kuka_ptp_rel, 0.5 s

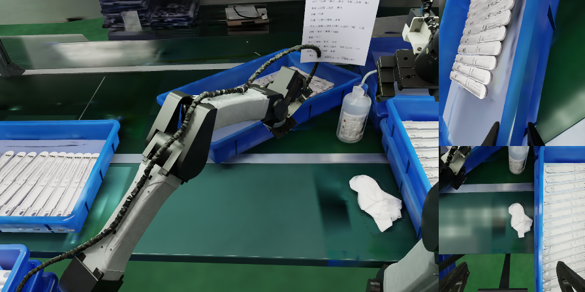R joints -12 77 99 -84 -6 -11, 275 -294 353, 48 0 -88, -1 -100 0, 93. L joints -38 148 127 -28 -23 22, 547 -96 96, 72 -6 -69, -56 -65 -52, 29. Camera -247 -25 701, 75 8 -66, 6 -100 -6

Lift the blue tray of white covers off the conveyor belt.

L: PTP_REL {A1 -3.42, A2 -0.09, A3 -2.11, A4 -6.84, A5 -6.84, A6 -1.07}
L: GRIP(0.0)
